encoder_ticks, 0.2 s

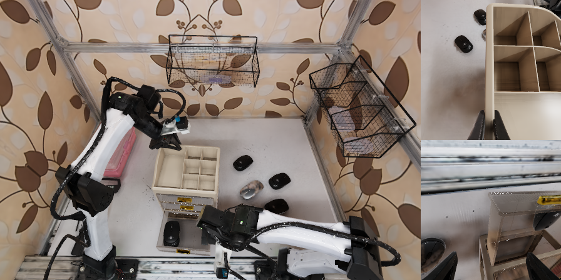R joints 74 70 52 -55 5 -107, 83 -69 114, 16 27 -95, 0 96 27, 80. L joints -21 114 129 -92 38 69, 334 64 278, -5 -63 -77, -100 8 0, 9. Camera -129 -58 883, 63 1 -78, 1 -100 -1
2889,2841,2637,1419,2100,836,80,1810,3349,3515,1003,2479,2830,9

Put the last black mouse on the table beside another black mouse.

2913,2917,2704,1503,2105,846,77,1810,3349,3515,1003,2479,2830,3
